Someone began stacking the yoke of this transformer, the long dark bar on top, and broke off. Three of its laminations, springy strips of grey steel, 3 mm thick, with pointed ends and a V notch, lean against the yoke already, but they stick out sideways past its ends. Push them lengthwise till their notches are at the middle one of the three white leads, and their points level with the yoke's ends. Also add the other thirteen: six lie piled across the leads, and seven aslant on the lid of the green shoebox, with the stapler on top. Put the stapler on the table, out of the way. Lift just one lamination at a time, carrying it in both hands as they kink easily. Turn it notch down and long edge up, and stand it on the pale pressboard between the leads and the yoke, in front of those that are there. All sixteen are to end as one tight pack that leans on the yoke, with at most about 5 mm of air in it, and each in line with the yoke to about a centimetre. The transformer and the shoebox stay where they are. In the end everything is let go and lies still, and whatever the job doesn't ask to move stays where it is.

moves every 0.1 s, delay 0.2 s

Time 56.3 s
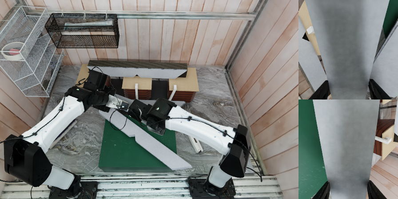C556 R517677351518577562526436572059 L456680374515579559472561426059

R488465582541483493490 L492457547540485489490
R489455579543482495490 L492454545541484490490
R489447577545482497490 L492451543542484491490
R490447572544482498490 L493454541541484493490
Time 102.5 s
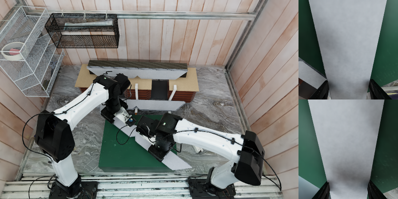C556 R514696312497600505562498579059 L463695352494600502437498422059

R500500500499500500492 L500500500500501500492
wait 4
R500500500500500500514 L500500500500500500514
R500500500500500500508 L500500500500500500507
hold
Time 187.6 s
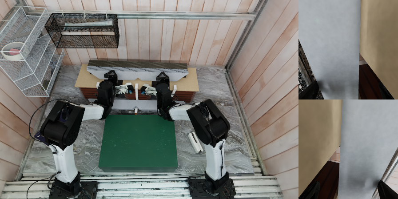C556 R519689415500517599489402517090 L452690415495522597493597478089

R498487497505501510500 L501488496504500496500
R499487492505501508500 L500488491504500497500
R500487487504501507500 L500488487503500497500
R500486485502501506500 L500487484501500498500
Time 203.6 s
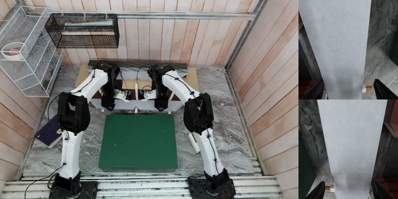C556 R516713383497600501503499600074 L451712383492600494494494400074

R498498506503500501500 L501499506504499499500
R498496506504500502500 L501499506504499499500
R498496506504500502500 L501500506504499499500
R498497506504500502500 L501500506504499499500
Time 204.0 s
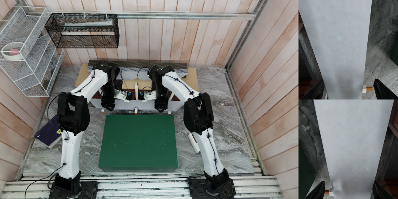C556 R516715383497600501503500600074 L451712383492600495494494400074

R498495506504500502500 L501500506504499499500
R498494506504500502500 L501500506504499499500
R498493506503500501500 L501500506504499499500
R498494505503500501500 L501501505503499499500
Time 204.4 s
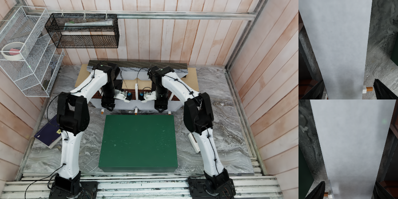C556 R516715383497600501503499600074 L451712383493600495494495400074

R499494505503500501500 L500498503
R499495505503500501500 L500496502
R499495504 L499496500
R500495503 L499497499
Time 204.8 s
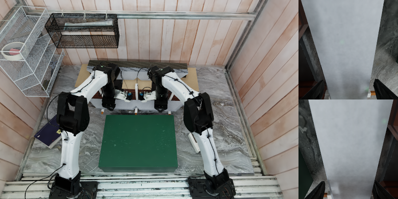C556 R516715384496600502503498600074 L451714385493600498494498400074

R500496502 L499498499
R500496501 L499498499
R501496501 L499498499
R501496501
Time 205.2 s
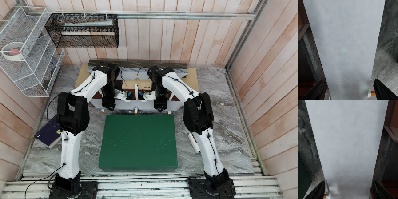C556 R516715384496600503503497600074 L451713385493600498494498400074

R501496500
R501496500
R501496500
R501497500
R501498500
hold
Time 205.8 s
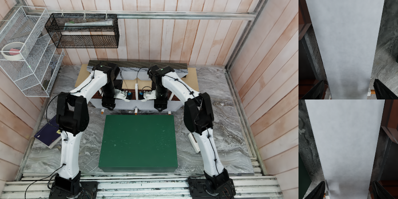C556 R516714385495600504503497600074 L451713385493600499495498400074

hold
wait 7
R500501499499501500500
R500501499499502500500
hold
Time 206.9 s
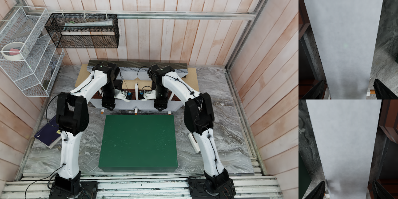C556 R516714385495600504503496600074 L451713385493600498495498400074

hold
hold
hold
hold
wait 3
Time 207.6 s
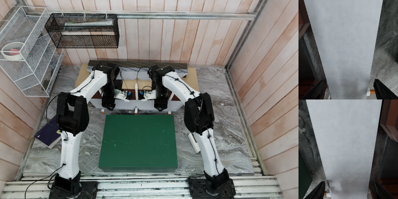C556 R516714384496600503504497600074 L451713385493600498495498400074

R499501501500499500500
R499502501500498500500
hold
R499502501
R499502501
R499502500
R500503500
R500503499
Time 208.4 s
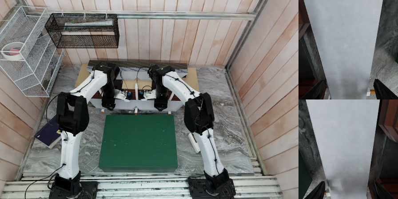C556 R516713385495600504504496600074 L451713385493600498495498400074

R500503499
R500503499
R500503499
R500502499
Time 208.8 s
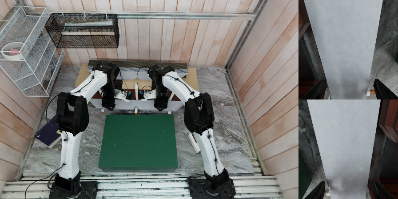C556 R516714385495600504503496600074 L451713385493600498495498400074

hold
hold
hold
R500502500500501500500
R500502500500502500500
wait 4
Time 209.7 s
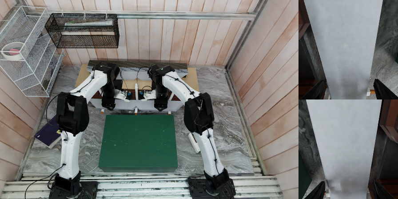C556 R516714385496600504503497600074 L451713385493600498495498400074

hold
hold
hold
R500500500500500500476 L500500500500500500476
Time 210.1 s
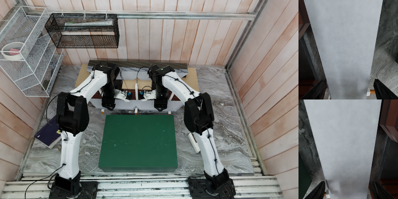C556 R516714385496600504504496600074 L451713385493600498495498400074

R500500500500500500476 L500500500500500500476
R500500500500500500487 L500500500500500500486
R500499500500500500491 L501500500500500500491
R500499500500500500491 L500500500500500500491
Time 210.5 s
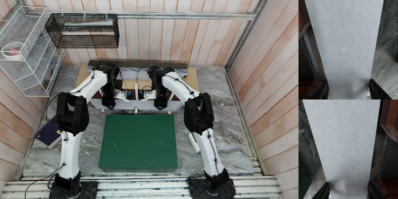C556 R516714385496600504504497600059 L451713385493600498494498400059

R500500500500500500491 L500500500500499500491
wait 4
R500500500500500500514
R500499500500500500507
hold
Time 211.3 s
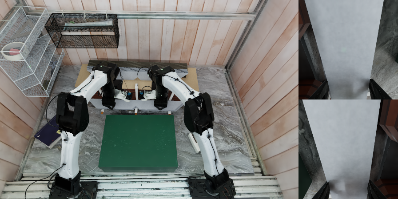C556 R516714385496600504504497600062 L451713385493600498495498400059

hold
hold
hold
hold
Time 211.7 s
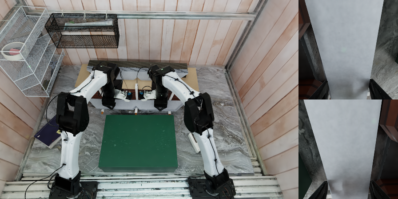C556 R516714384496600503504497600066 L451713385493600498495498400059

hold
R500499500
hold
hold
hold
hold
R500499500500499500500
R500499500500498500500
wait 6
R500500500500499500484
R500500500500500500484
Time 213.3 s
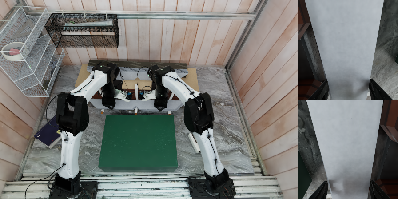C556 R516714385496600504503497600066 L451713385493600498495498400059

R500500500500500500491
R500500500500500500492
R500500500500500500492
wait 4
R501498499 L500498500
R501496499 L500496499
R500487503507500500490 L501487505507500500490
R499478508514501500490 L502478510514500500490
R499465513526502500490 L502464516526500499490
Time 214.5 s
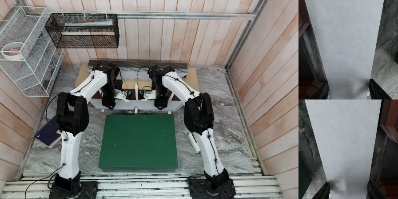C556 R516714385496600504502496600059 L451713385494600498495498400059

R499451518536504500490 L502453523536499499490
R500440517541504500490 L501447523541499500490
R501436517543505500490 L502445525542499501490
R502439515542505500490 L502448524542499501490
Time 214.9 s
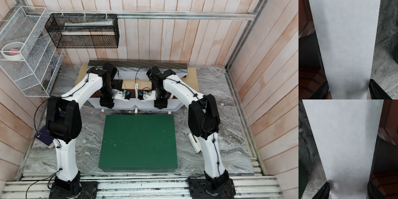C556 R515706385496597525501475597059 L450703384496598520497520402059

R503443513541505500490 L502449522541499500490
R503443512540504499490 L501448522541498500490
R503441512541504499490 L501444522542498500490
R503438514542504500490 L501440524543498500490
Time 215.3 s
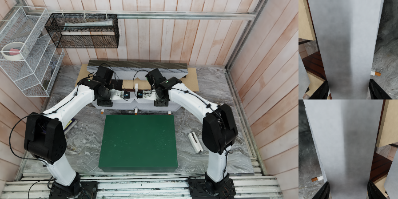C556 R515693385497583556501444583059 L450691383496586551496551414059

R504436514543504500490 L501438525544498500490
R503438525544502501490 L504438536545499499490
R502439535546501501490 L506438546547499498490
R503442545547501501490 L507442555548499498490
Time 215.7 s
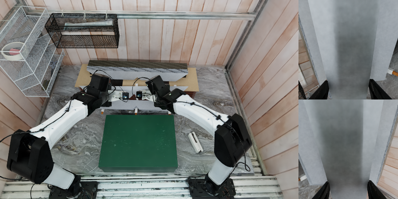C556 R515679389497556583502417556059 L450679387496561579496579439059

R504444550547501501490 L508444559548499497490
R504456549542501500490 L509457559543500497490
R503470545537500500490 L507469554538500497490
R502494533525500500490 L506492541526500498490
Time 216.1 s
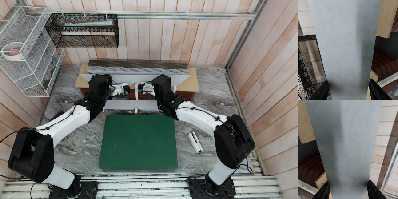C556 R517671402497528596501404528059 L452671400496533594497594467059

R502512524516500500490 L505509532517500498490
R502519514509500500490 L504516522510501499490
R503521509505500499490 L502518517506501499490
R503515505504500499490 L502513512505501499490
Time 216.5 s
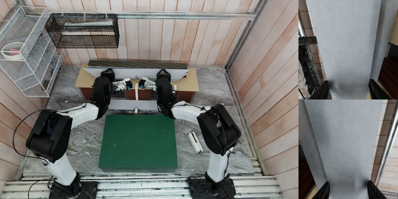C556 R518678412499515599501401515059 L452678411496521598497598479059

R503511504504500498490 L502509511505500499490
R503509502504500498490 L503507510505500500490
R503508502504500498490 L503505509504501500490
R502505501503500498490 L503502508504501500490
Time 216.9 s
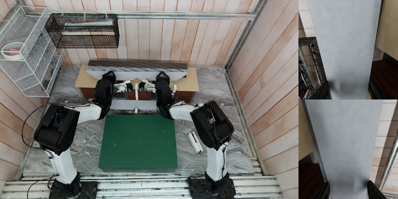C556 R517684414499515599501401515059 L452684413496521598497598479059

R502502499503500498490 L502500507504501500490
R502500499503500497490 L502499507504500500490
R502500499503500497490 L502499507504500500490
R503500499503500497490 L502499506504500500490
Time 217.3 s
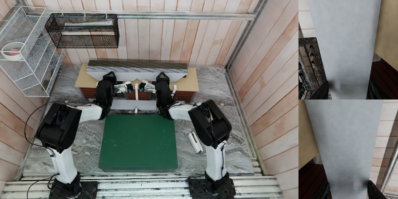C556 R517685415498515599501401515059 L452686413496521598496598479059

R503500498503500497490 L502498506503500500490
R503500498503500497490 L502498506503500500490
R502500498502500497490 L502499506503500500490
R502500499502500497490 L502498505
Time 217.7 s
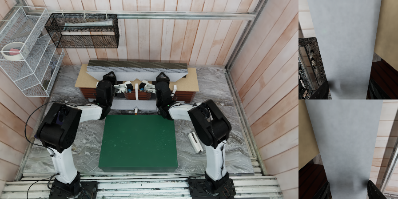C556 R517685415498514599502401514059 L452686414496520598496598480059

L502498504
L501499503
L501499502
R500502499
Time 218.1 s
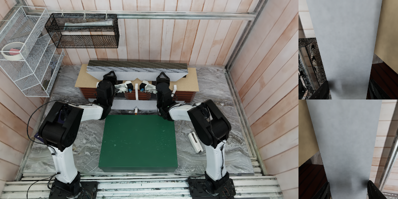C556 R518685414498511599501401511059 L453686415496518598497598482059

R500502499
R500503500
R500503500
R501503500499500499509 L500499500500500500508
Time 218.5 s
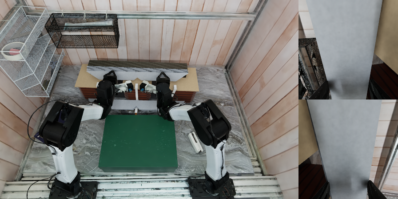C556 R518684415498511599500401511059 L453686415496518598497598482059

R500503500
R500503499
R500502499
hold
R500501500499500503500
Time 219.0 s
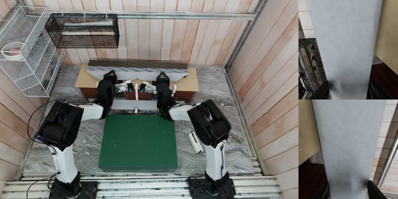C556 R518685415498511599497401511059 L453686415496519598497598481059

R500501500499500503500
R500501500499500503500
R500500500499501503500
hold
L500499499501500499509
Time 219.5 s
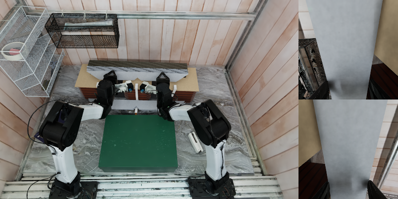C556 R518685414498512599497401512059 L453686415496519598496598481059

hold
R500498500
R500498500
R500498500
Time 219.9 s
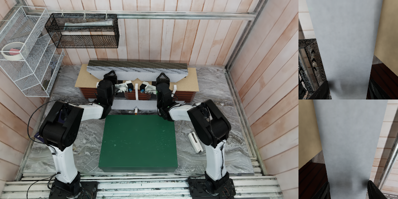C556 R518686414498513599497401513059 L453686415496519598496598481059

R500498501500500502514
R501498501
R500496501501500501494
R499492501503500501486
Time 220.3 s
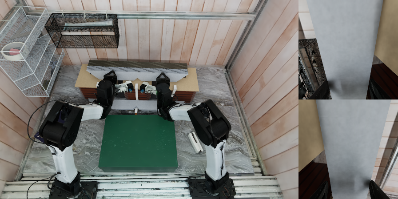C556 R518687414498515599498401515073 L453686415496518598496598482059

R499494500502500500492
R500498500
R500498500
R500498500
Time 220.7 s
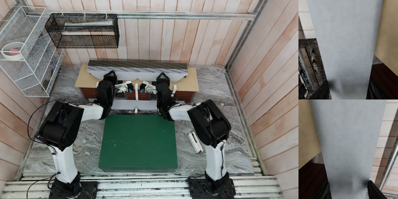C556 R518686415499513599499401513060 L453686415496518598496598482059

R500498500501500500531 L500499500500500500531
R501498500501500500531 L500499500500500500531
R500496500502500500517 L500501500499500501518
R500494500 L500503500
R500494500 L499503500498500503500
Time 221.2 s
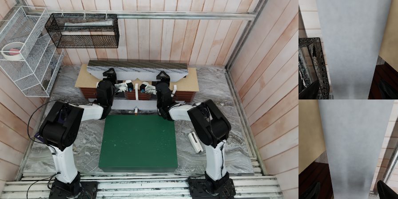C556 R518687414499515599498401515090 L453685415496517599499599483089

R500494501503500502500 L499503500498500503500
R500493498503500502500 L500503497
R499494496502500502500 L500502495
R500496490 L499501490
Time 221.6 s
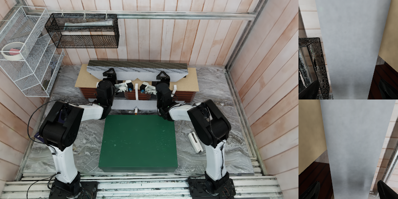C556 R518687414499514599498401514090 L453685415496518598498598482089

R499494487 L498501485
R498489484500500502500 L497497483498500501500
R497481485500500503500 L498491484498500501500
R498477481494501504500 L500488480491500501500
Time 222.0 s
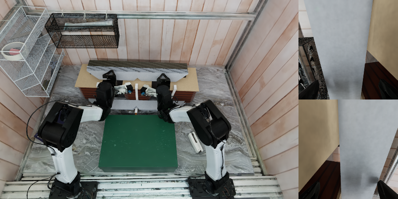C556 R519690411499517599495402517090 L452688412496520598497598480089

R499480476486502504500 L501491475484500501500
R499489471476502503492 L500497471475500501493
R498496470470502502492 L499504470469500501493
R499501470466502502491 L498510470465500502490
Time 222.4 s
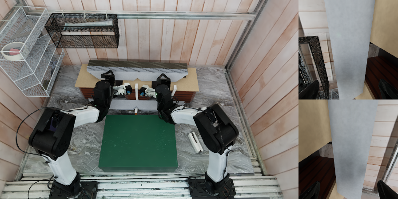C556 R518684405498525597499403525087 L452682406496529596496596471087

R500507466463501501495 L499515467462501502494
R501514462460501500493 L499521464459502502492
R502517460459501500495 L500524462458502502495
R502523462458501500500 L499530464458501502500
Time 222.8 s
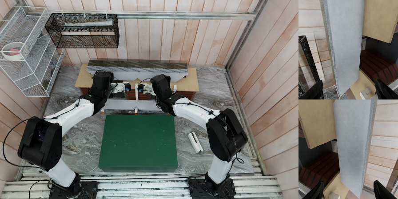C556 R517682400498551586502414551076 L451680401495555583496583445076

R503534464457500500500 L498540466457501502500
R505548466455500499500 L497553468455501503500
R508551465455501498500 L497556467454501503500
R507546467456501499500 L495551468455501503500
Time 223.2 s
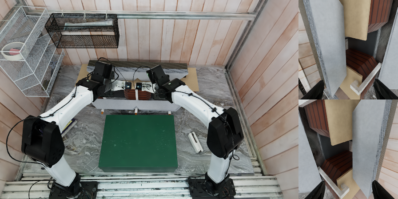C556 R514685394496576565503435576074 L453683395496579562494561421074

R505539467457501500500 L495544468457501502500
R504536468458501501500 L496543469458500502500
R505537468459501501500 L496543469458500501500
R506532469464500500500 L496538471464500501500
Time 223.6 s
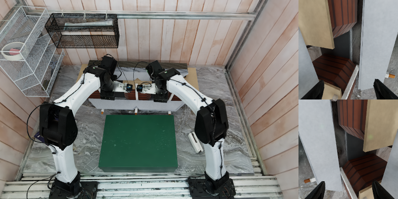C556 R515697391496593535504465594074 L452695393494595530493530405074

R506526470470500500500 L496532471469501501500
R505514472478499500500 L496519472478501501500
R504505475484499500500 L498510476484501500500
R503500480488499500500 L498506480488501499500
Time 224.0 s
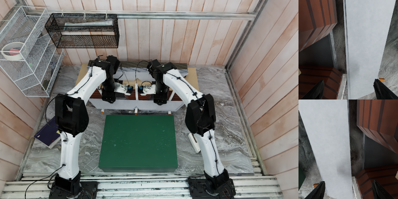C556 R515707389496599513505488599074 L452704391492599507494507400074

R503500484491500499500 L499506484491501499500
R503502485491500499500 L499506487492501499500
R504504485491500499500 L499507487492501500500
R504504487492500499500 L498506489493501500500
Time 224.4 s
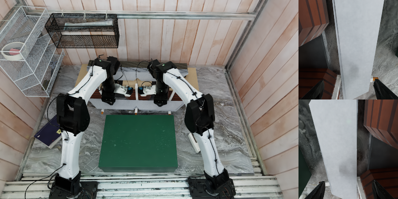C556 R515706387495599509505491599074 L452704388493600503494503400074

R503502490494500499500 L498506492494501500500
R503500494497500499500 L499504496497501500500
R501499497
hold
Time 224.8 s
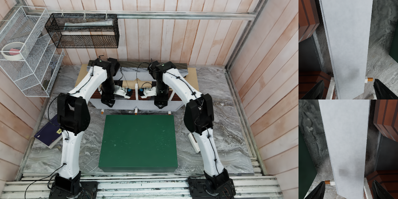C556 R516707384496600503505497600074 L451706385493600497493496400074

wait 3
R500504501 L501504500501499500500
R500509503501498500500 L500509499
R500513504 L500513499501498500500
R500514505502497501500 L500512499502497499500
